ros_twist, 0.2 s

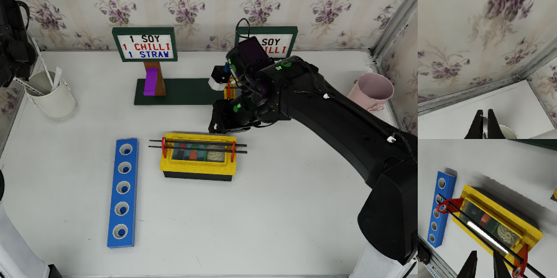R 357 -26 148, 10 50 -86, 39 -82 -43, 17. L 498 504 209, 38 75 -54, 92 -33 20, 4. Camera 8 -9 717, 49 0 -87, 0 -100 0

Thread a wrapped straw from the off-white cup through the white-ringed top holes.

right_twist: {linear: {x: 0.000, y: 0.000, z: 0.000}, angular: {x: 0.00, y: 0.00, z: 0.00}}
right_gripper: {position: 0.017}
left_twist: {linear: {x: -0.085, y: -0.028, z: 0.142}, angular: {x: 0.08, y: -0.31, z: 0.09}}
left_gripper: {position: 0.000}
